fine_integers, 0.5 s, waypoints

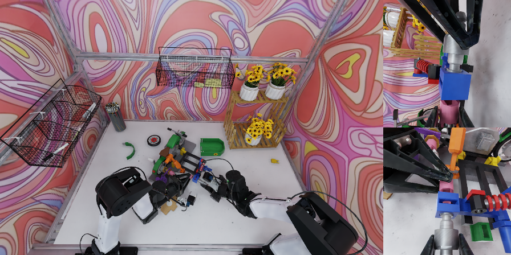R 274 -63 68, 50 71 -49, 86 -46 21, 24. L 304 16 68, 68 -72 -14, -19 0 -98, 20. Camera -90 15 818, 70 -1 -72, 0 -100 2
27379,-6276,6779,-20131,-13773,-13430,2372,30382,1587,6849,-9166,18974,-17501,2050

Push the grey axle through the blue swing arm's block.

27576,-5675,6779,-20146,-13729,-13423,0,30409,1579,6940,-9170,18880,-17430,1616
